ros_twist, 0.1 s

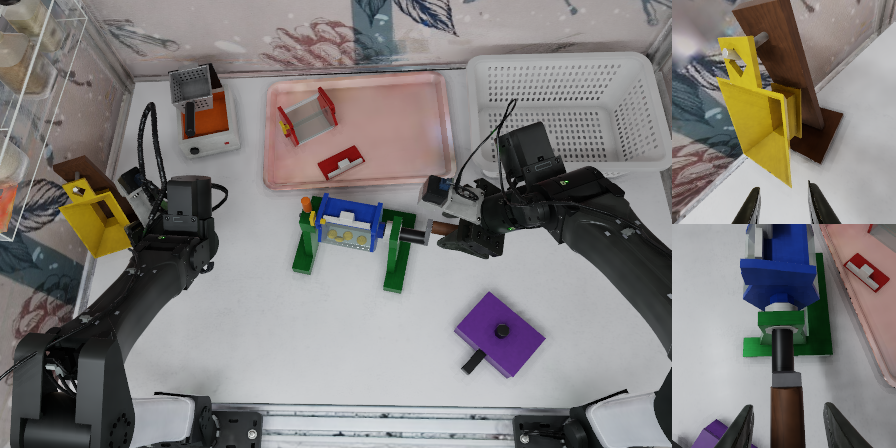R 302 -103 162, 13 60 -79, 98 -22 -1, 49. L 327 418 142, 39 79 -47, 75 -57 -34, 32. Camera -11 7 905, 40 8 -91, 2 -100 -8

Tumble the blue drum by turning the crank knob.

right_twist: {linear: {x: -0.007, y: -0.004, z: -0.011}, angular: {x: -0.01, y: 0.04, z: -0.01}}
right_gripper: {position: 0.046}
left_twist: {linear: {x: 0.000, y: 0.000, z: 0.000}, angular: {x: 0.00, y: 0.00, z: 0.00}}
left_gripper: {position: 0.032}
